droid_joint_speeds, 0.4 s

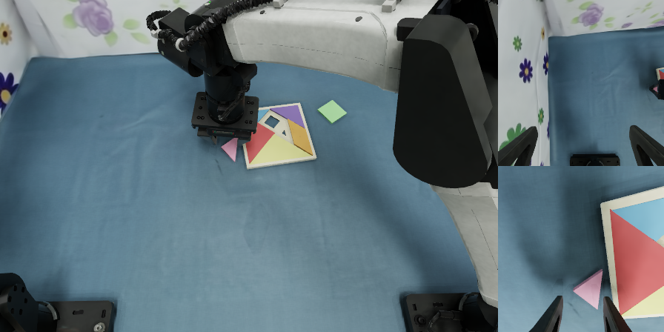R joints 50 138 116 -66 0 56, 303 53 28, 2 2 -100, -10 -100 -2, 40. L joints 12 78 99 -85 6 12, 277 351 316, 46 -1 -89, -2 -100 0, 94. Camera -5 31 497, 47 -3 -88, -2 -100 3

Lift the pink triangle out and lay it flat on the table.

[0.00, 0.00, 0.00, 0.00, 0.00, 0.00, 0.57, 0.00, 0.00, 0.00, 0.00, 0.00, 0.00, 0.00]
